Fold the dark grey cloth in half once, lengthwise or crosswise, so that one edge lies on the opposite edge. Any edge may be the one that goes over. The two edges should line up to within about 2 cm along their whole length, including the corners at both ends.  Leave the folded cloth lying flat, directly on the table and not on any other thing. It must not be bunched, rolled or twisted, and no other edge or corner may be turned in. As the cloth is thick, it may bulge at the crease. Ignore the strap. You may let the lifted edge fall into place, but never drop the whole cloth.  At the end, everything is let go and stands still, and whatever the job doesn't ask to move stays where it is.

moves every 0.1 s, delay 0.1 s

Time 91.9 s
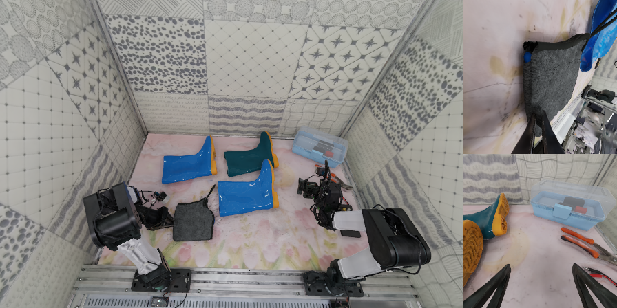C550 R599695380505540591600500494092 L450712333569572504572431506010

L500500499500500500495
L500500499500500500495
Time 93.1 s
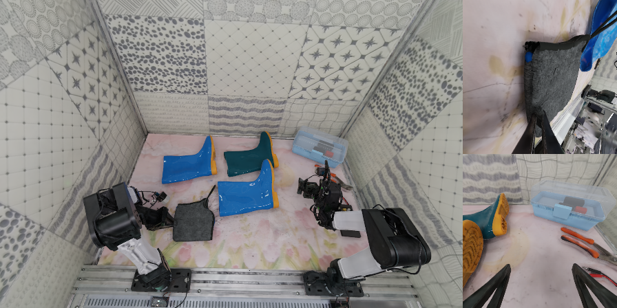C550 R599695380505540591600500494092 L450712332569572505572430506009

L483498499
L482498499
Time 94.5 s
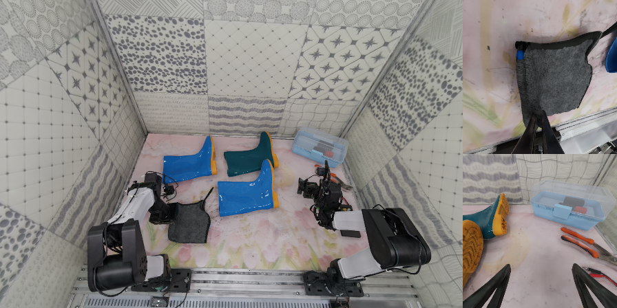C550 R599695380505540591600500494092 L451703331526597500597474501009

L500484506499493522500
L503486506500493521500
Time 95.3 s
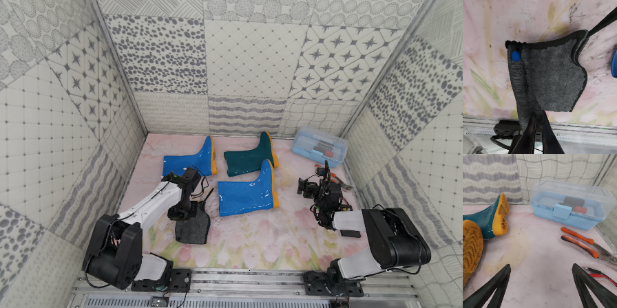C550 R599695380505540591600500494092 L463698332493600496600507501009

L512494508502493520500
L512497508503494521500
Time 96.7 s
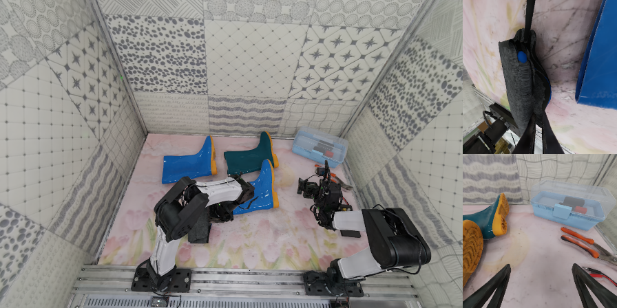C550 R599695380505540591600500494092 L487706334455589493589545505009

L504503506503500506500
L504502506503500506500
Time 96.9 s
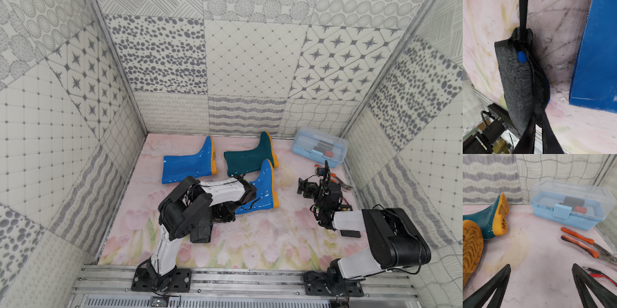C550 R599695380505540591600500494092 L489707334455589493589546505009

L504502506503500506500
L504502505502501506500
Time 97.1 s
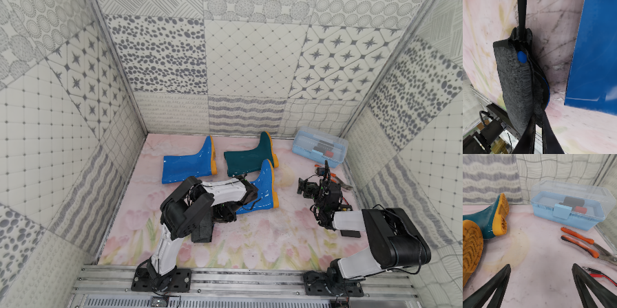C550 R599695380505540591600500494092 L490708334455589493589546506009

L504503504502501506500
L502502504502500506500
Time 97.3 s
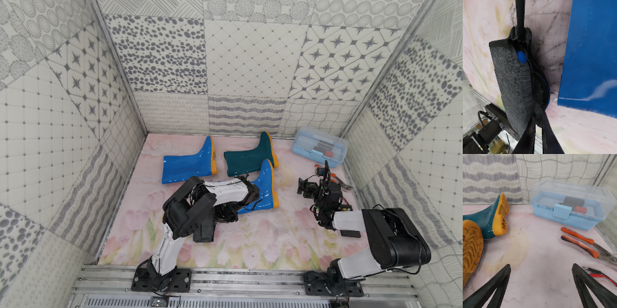C550 R599695380505540591600500494092 L491709335454589494589546506009

L500501504502500505500
L497499504502500505500
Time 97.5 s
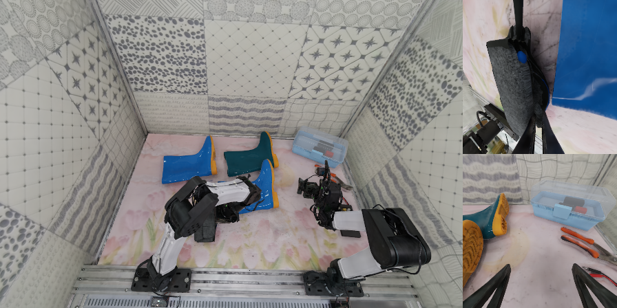C550 R599695380505540591600500494092 L492709335454589494589546506009

L496499503501500505500
L496499503501500505500
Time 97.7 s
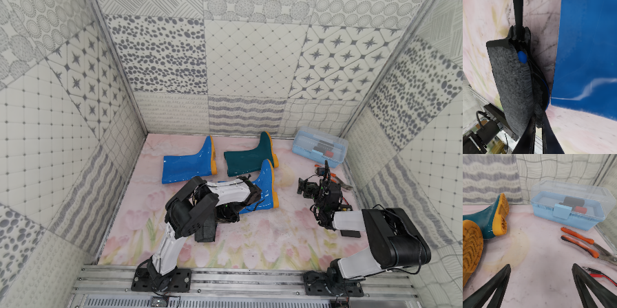C550 R599695380505540591600500494092 L493709335454589494588546506009

L496499504501500505500
L496499503501501505500
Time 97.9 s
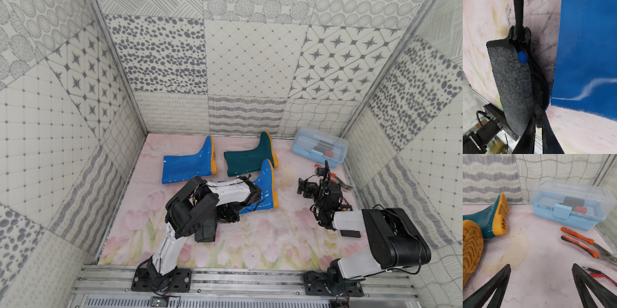C550 R599695380505540591600500494092 L493709335454588494588547506009

L496499503502501504500
L496498502502501503500
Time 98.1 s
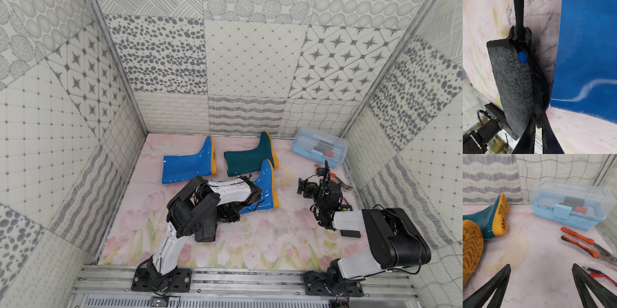C550 R599695380505540591600500494092 L492709335452588493587548506009

L498498502
hold
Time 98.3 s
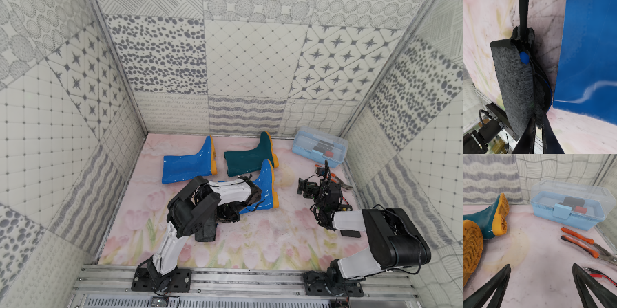C550 R599695380505540591600500494092 L492709335451587494587549507009

hold
hold
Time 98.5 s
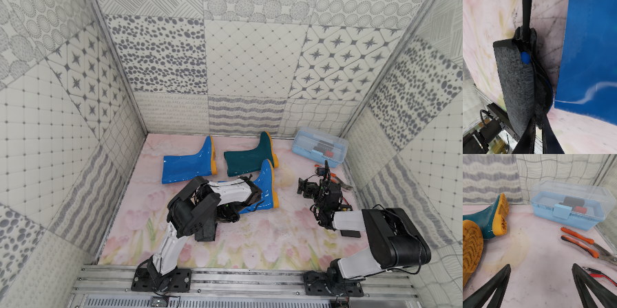C550 R599695380505540591600500494092 L492709335450587495586550506009

hold
hold
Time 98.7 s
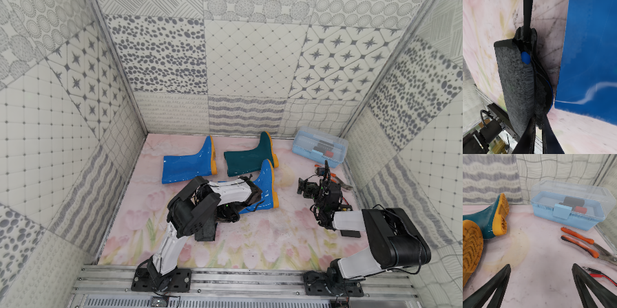C550 R599695380505540591600500494092 L492709336450587495586550506009

L504500500500500500514
L507501500500500500513
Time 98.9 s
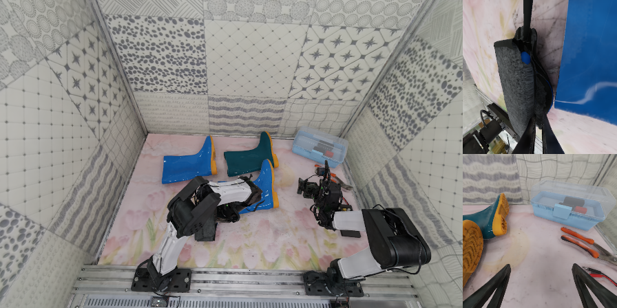C550 R599695380505540591600500494092 L492709336450587495586550506012

L507491500500500496515
L505482499500500492508
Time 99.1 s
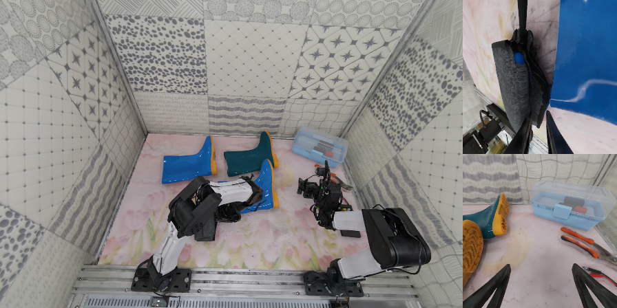C550 R599695380505540591600500494092 L493709336450587496587550506022

L498467501500499485509
L495452503500500477505
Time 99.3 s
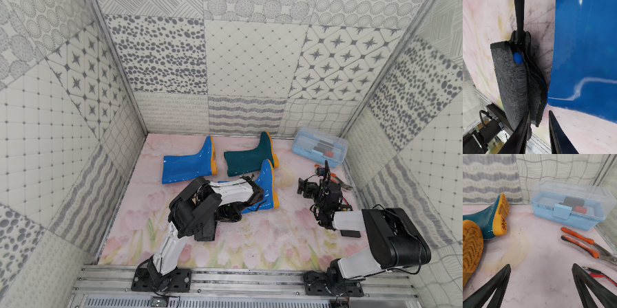C550 R599695380505540591600500494092 L494708336452588497587548506030

L488442507500500472500
L482442509499500472500
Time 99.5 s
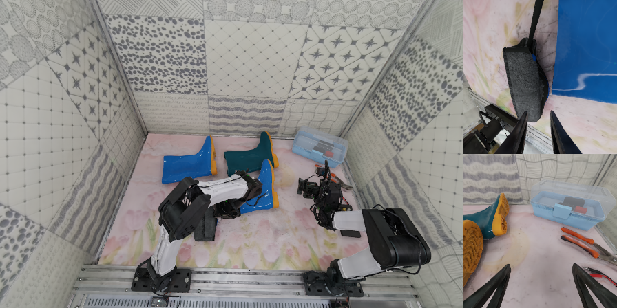C550 R599695380505540591600500494092 L493699338463593499592537508033

L482453507498502475500
L487462506497504477500
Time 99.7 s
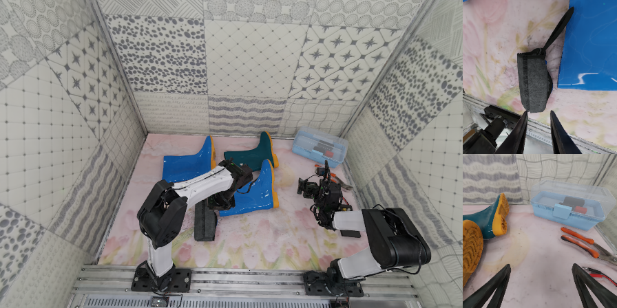C550 R599695380505540591600500494092 L489689341475597500596524511033

L497477502497505482500
L504486500498505487500
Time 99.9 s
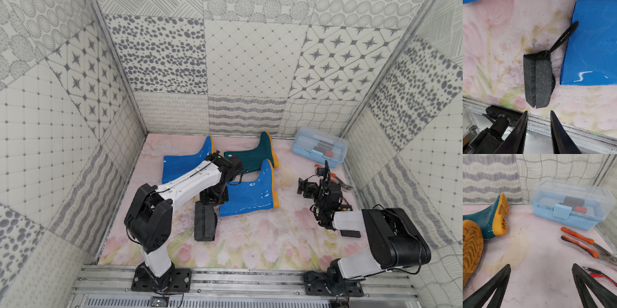C550 R599695380505540591600500494092 L486685342482598499598518511033

L508493499499505491500
L508494500500503492500
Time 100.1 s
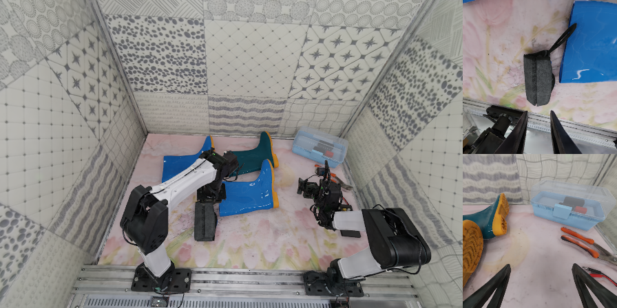C550 R599695380505540591600500494092 L485683342487599497599513510033

L508494501501502493500
L507494501502501493500
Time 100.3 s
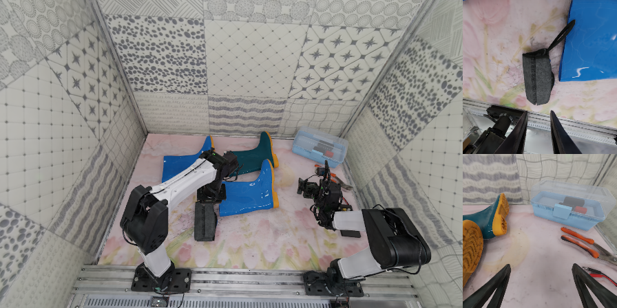C550 R599695380505540591600500494092 L486683341488599496599513508033

L507494502503501494500
L505495503503501495500
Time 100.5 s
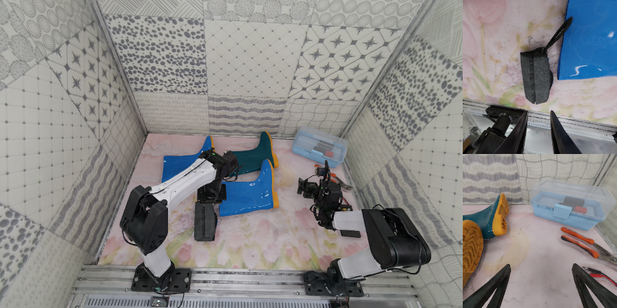C550 R599695380505540591600500494092 L486683341490599496599511507033

L504498503502500497500
L502501503
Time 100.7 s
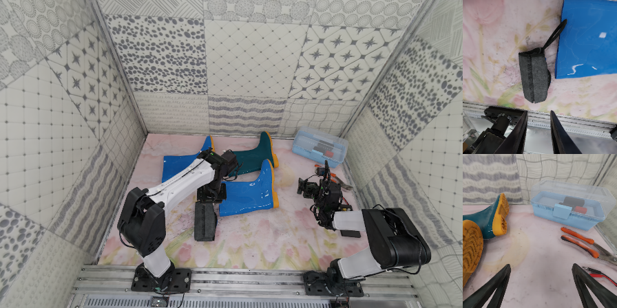C550 R599695380505540591600500494092 L487681341492600497599508507033

L501501503
L500501502
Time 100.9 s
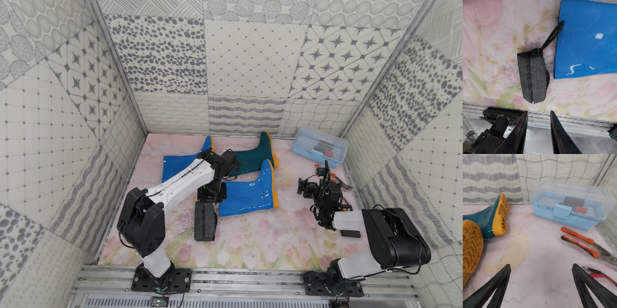C550 R599695380505540591600500494092 L487681341493600498600507507033

hold
hold
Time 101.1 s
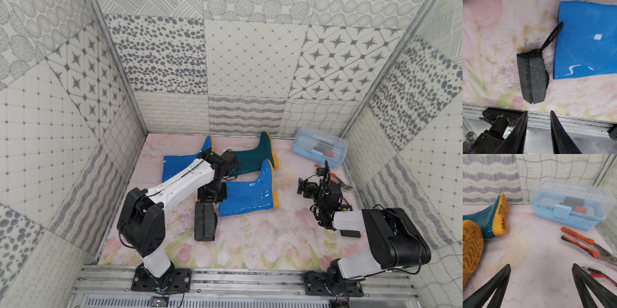C550 R599695380505540591600500494092 L488681342494600498600507507033

hold
hold
